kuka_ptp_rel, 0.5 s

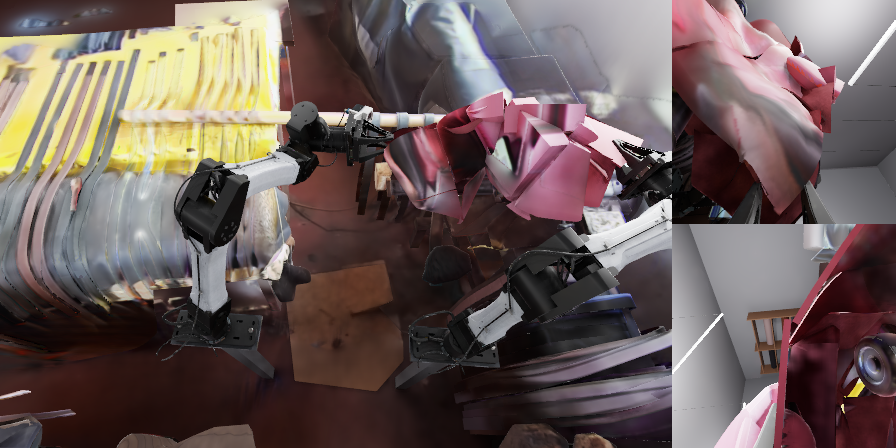R joints -63 91 91 -37 -84 58, 306 -519 386, 92 38 -6, -9 5 -99, 7. L joints -30 113 79 48 64 -107, 361 -93 306, -9 -99 10, 8 10 99, 29. Camera -194 -11 890, 50 3 -86, 7 -100 1

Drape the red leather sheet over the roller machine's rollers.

R: PTP_REL {A1 -0.03, A2 -0.04, A3 0.14, A4 -0.56, A5 0.31, A6 -0.18}
R: GRIP(0.0)
L: PTP_REL {A1 0.09, A2 0.23, A3 0.28, A4 0.23, A5 0.35, A6 -0.09}
L: GRIP(0.0)
